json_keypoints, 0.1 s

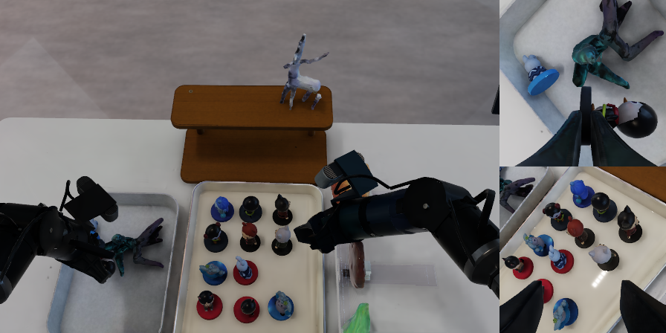R 328 -66 178, 22 59 -78, 62 -70 -35, 54. L 299 297 128, 28 2 -96, -63 -75 -20, 7. Camera 5 -12 866, 52 7 -85, 6 -100 -4
{"right": {"points": [301.0, -137.1, 271.1, 304.7, -40.6, 190.9, 350.8, -92.2, 165.0]}, "left": {"points": [264.8, 295.0, 242.8, 290.3, 287.0, 125.1, 307.1, 307.3, 130.4]}}

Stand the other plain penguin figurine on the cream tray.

{"right": {"points": [317.9, -116.3, 259.0, 307.2, -11.3, 191.1, 356.5, -54.1, 157.1]}, "left": {"points": [267.4, 279.5, 257.1, 305.2, 260.8, 144.3, 315.1, 278.0, 146.5]}}
